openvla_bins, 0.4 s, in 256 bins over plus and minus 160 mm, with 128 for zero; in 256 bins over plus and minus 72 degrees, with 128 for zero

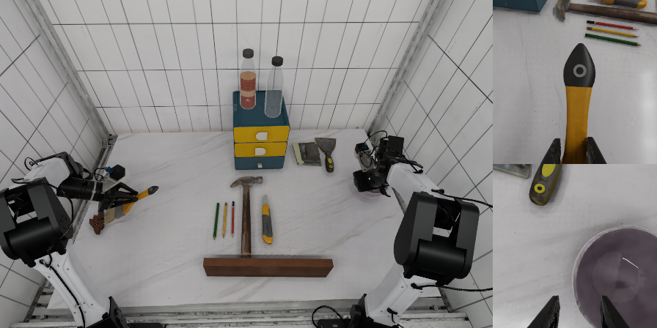R 388 59 884, 4 18 98, 97 -22 0, 36. L -353 102 823, 78 22 58, 26 74 -63, 20. Camera 805, 0 -64 -77

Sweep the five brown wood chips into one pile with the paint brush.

128 128 128 128 128 128 99 180 143 166 127 128 170 0
